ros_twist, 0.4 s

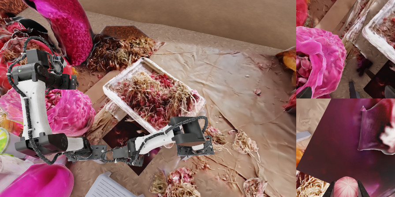R -39 19 358, 2 -1 -100, 99 -17 2, 26. L 269 347 650, 46 -2 -89, -3 -100 1, 94. Camera -174 -36 1244, 50 -1 -86, -4 -100 -1

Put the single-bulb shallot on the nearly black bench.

right_twist: {linear: {x: 0.001, y: -0.002, z: -0.023}, angular: {x: 0.00, y: 0.00, z: 0.01}}
right_gripper: {position: 0.021}
left_twist: {linear: {x: 0.000, y: 0.000, z: 0.000}, angular: {x: 0.00, y: 0.00, z: 0.00}}
left_gripper: {position: 0.094}
